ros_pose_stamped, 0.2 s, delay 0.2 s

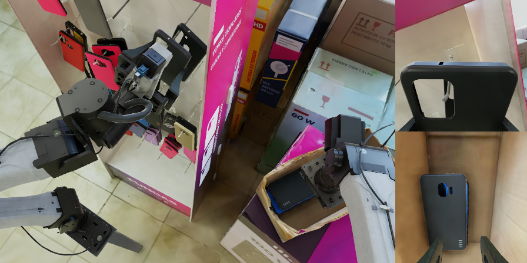R 376 -173 123, 16 -7 -99, -52 -85 -2, 43. L 338 211 371, 100 -1 1, 0 -94 -35, 73. Camera 65 -33 809, 37 24 -90, 54 -84 0
right_pose: {position: {x: 0.3756, y: -0.1728, z: 0.1232}, orientation: {x: 0.958, y: -0.272, z: 0.085, w: 0.012}}
right_gripper: {position: 0.0434}
left_pose: {position: {x: 0.3384, y: 0.2112, z: 0.3707}, orientation: {x: -0.693, y: 0.127, z: -0.699, w: 0.123}}
left_gripper: {position: 0.0735}

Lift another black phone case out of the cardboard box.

right_pose: {position: {x: 0.4118, y: -0.1862, z: 0.0914}, orientation: {x: 0.961, y: -0.267, z: 0.072, w: -0.013}}
right_gripper: {position: 0.0433}
left_pose: {position: {x: 0.3460, y: 0.2137, z: 0.3615}, orientation: {x: -0.704, y: 0.128, z: -0.689, w: 0.116}}
left_gripper: {position: 0.0577}
